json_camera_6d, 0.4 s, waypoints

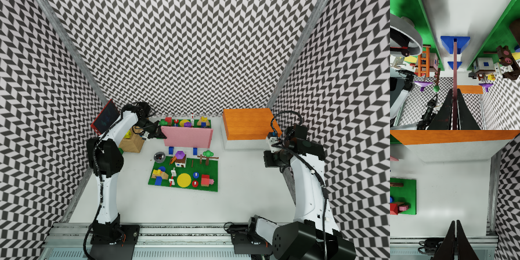R 332 142 647, 1 34 94, 100 0 -1, 2. L -174 39 826, 64 51 57, 4 -76 64, 6. Camera 795, -1 -64 -77
{"right": {"position": [0.332, 0.142, 0.647], "rotation": [0.004, -0.942, 0.336, 1.000, 0.001, -0.011], "gripper": 0.002}, "left": {"position": [-0.174, 0.039, 0.826], "rotation": [-0.764, 0.393, 0.512, 0.039, -0.764, 0.644], "gripper": 0.006}}

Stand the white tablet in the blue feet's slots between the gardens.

{"right": {"position": [0.332, 0.142, 0.647], "rotation": [0.005, -0.941, 0.338, 1.000, 0.001, -0.012], "gripper": 0.002}, "left": {"position": [-0.174, 0.043, 0.836], "rotation": [-0.747, 0.391, 0.539, 0.048, -0.776, 0.629], "gripper": 0.000}}
